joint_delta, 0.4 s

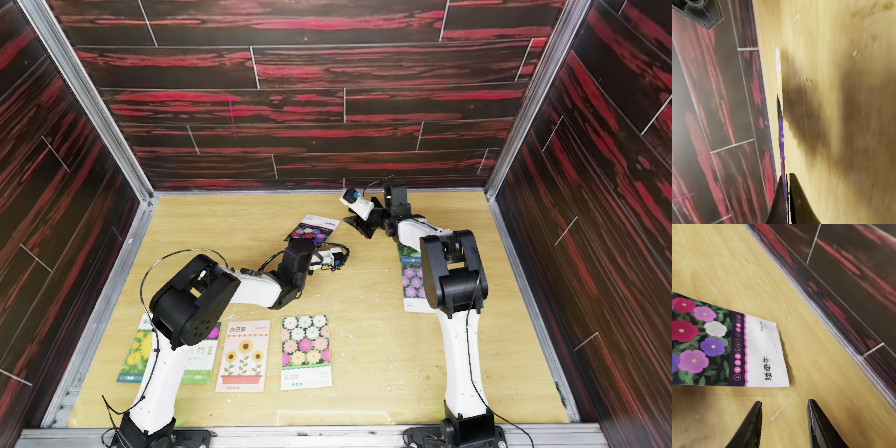R joints 9 134 94 3 -37 -38, 569 -102 86, 52 70 -48, 85 -48 22, 34. L joints -38 130 71 35 -29 78, 498 23 58, 92 -9 -37, -37 5 -93, 4. Camera -115 -64 883, 63 0 -77, -1 -100 -1

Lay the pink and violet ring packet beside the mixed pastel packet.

R451366330564396326522 L518413453492610518496
